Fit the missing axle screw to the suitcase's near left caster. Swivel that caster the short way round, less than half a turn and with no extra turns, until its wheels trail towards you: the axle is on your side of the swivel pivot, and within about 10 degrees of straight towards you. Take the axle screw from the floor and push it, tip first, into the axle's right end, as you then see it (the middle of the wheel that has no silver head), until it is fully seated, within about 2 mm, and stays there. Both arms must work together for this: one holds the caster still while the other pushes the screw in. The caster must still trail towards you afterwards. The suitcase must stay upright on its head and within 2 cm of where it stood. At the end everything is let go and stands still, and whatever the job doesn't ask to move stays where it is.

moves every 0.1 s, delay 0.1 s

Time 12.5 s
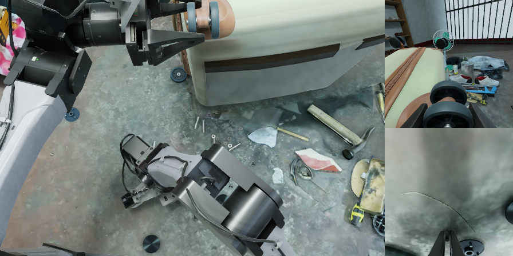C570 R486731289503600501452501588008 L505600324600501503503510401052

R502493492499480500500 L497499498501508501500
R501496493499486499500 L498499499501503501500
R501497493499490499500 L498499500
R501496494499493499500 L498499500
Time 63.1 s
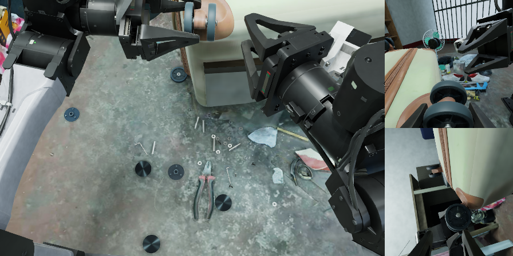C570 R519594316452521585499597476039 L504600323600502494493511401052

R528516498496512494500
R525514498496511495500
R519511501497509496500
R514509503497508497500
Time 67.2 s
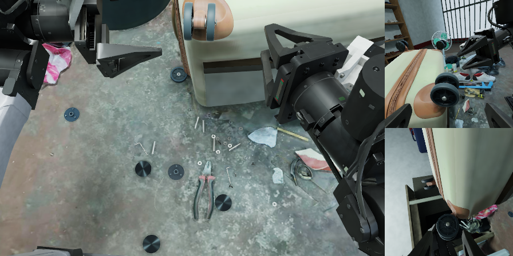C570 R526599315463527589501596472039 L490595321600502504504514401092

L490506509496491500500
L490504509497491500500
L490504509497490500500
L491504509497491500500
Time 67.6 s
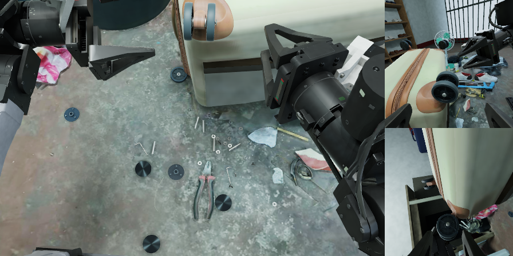C570 R526599315463527589501596472039 L488594320600502508508514401092

L494506510498492500500
L496507511498493500500
L497508512497494500500
L497508512497494500500
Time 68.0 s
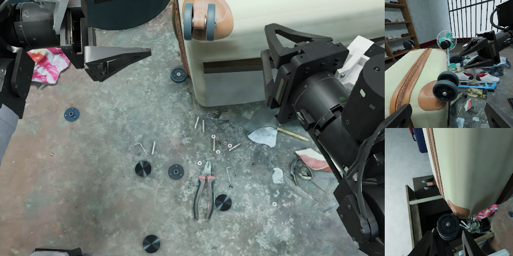C570 R526598315463527589501596472039 L487594320599502510510514401092

L497508511498495500500
L497507510498495500500
L498505507499497500500
L499502504
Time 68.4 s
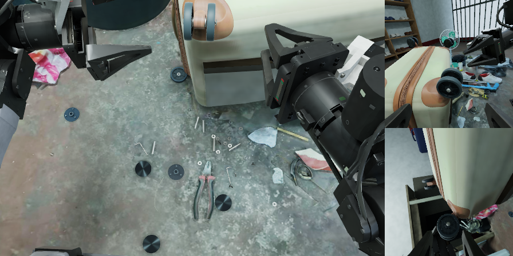C570 R526598315463527589501596472039 L486595322599502514514512402092

L500501502
hold
hold
hold
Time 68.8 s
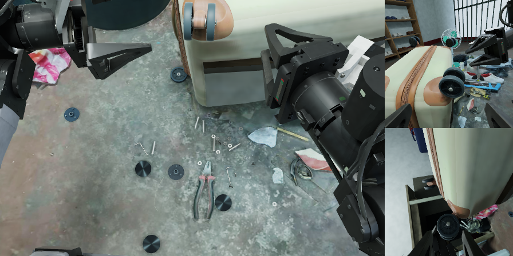C570 R526598315463527589501596472039 L486595322599502515515512402092

hold
hold
hold
hold
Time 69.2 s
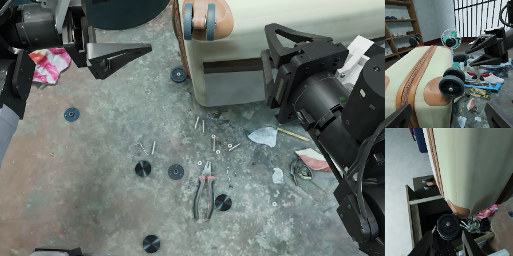C570 R526598315463527589501596472039 L486595322599502515515512402092

hold
hold
hold
hold
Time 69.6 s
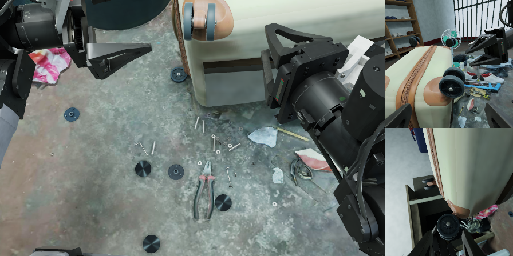C570 R526598315463527589501596472039 L486595322599502515515512402092

hold
hold
hold
hold
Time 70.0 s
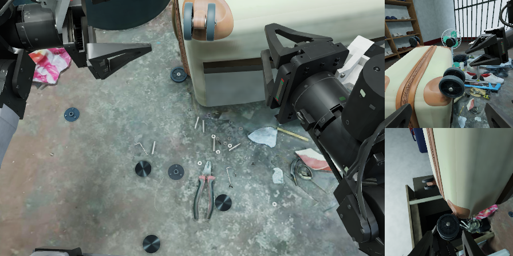C570 R526598315463527589501596472039 L486595322599502515515512402092

done
